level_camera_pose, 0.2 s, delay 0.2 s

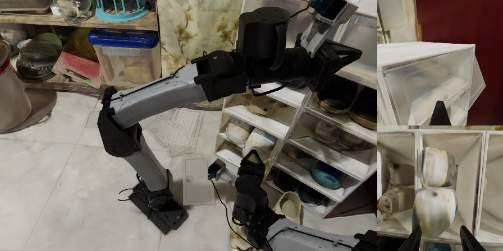R 193 610 412, 28 11 95, 4 -99 11, 51. L 301 240 388, 99 -10 12, 12 0 -99, 0. Camera 786, 0 74 67, 100 0 0
R548652353528511595504401511051 L575560347599490512512500401000

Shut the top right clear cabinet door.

R546654351526515595502401515049 L578567351599501515515500401000
